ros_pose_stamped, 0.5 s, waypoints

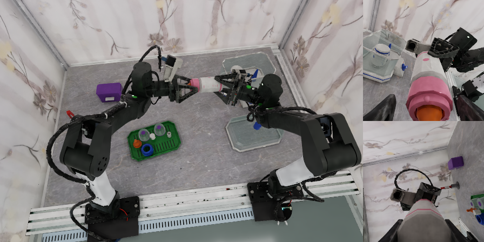R 359 -123 238, 47 88 0, -17 9 -98, 52. L 359 -34 245, 5 -99 -10, -86 -10 50, 76. Camera -108 42 872, 46 -3 -89, -11 -99 -2
right_pose: {position: {x: 0.3590, y: -0.1234, z: 0.2383}, orientation: {x: -0.665, y: 0.239, z: -0.105, w: 0.700}}
right_gripper: {position: 0.0518}
left_pose: {position: {x: 0.3586, y: -0.0339, z: 0.2447}, orientation: {x: 0.652, y: -0.353, z: 0.351, w: 0.572}}
left_gripper: {position: 0.0757}

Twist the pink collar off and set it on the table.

right_pose: {position: {x: 0.3602, y: -0.1255, z: 0.2382}, orientation: {x: -0.664, y: 0.241, z: -0.107, w: 0.700}}
right_gripper: {position: 0.0410}
left_pose: {position: {x: 0.3588, y: -0.0358, z: 0.2463}, orientation: {x: 0.649, y: -0.354, z: 0.355, w: 0.572}}
left_gripper: {position: 0.0761}
